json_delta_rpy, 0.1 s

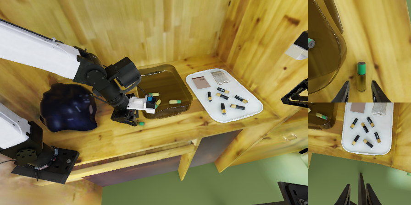R 177 -269 197, 43 25 -87, 50 -87 0, 26. L 177 143 30, 2 -29 -96, -100 -5 -1, 36. Camera -77 -5 439, 64 17 -75, 17 -98 -7

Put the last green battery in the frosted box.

{"left": {"position": {"x": -0.2, "y": 0.1, "z": -1.0}}}
